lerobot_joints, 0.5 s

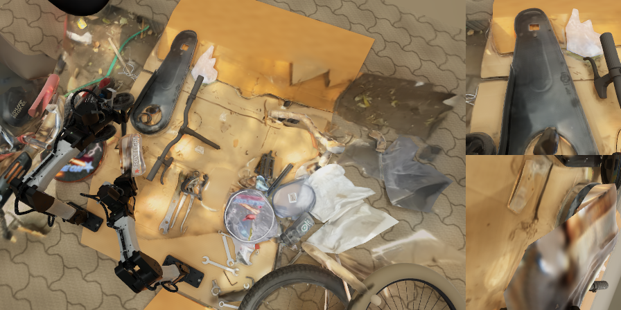R joints 62 106 70 -5 24 -73, 290 130 126, 68 43 -59, 48 35 80, 36. L joints -2 105 92 -14 0 0, 556 258 267, 89 -3 -45, -3 -100 0, 81. Camera 374 -357 1244, 18 9 -98, 45 -90 0
{"right_j1.pos": 62.5, "right_j2.pos": 105.6, "right_j3.pos": 69.8, "right_j4.pos": -4.7, "right_j5.pos": 23.8, "right_j6.pos": -73.4, "right_grip.pos": 39, "left_j1.pos": -2.1, "left_j2.pos": 104.8, "left_j3.pos": 92.0, "left_j4.pos": -13.7, "left_j5.pos": -0.1, "left_j6.pos": -0.3, "left_grip.pos": 86}

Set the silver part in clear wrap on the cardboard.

{"right_j1.pos": 62.5, "right_j2.pos": 113.4, "right_j3.pos": 61.8, "right_j4.pos": 13.9, "right_j5.pos": 23.9, "right_j6.pos": -73.4, "right_grip.pos": 28, "left_j1.pos": -2.1, "left_j2.pos": 104.8, "left_j3.pos": 92.0, "left_j4.pos": -13.7, "left_j5.pos": -0.1, "left_j6.pos": -0.3, "left_grip.pos": 87}
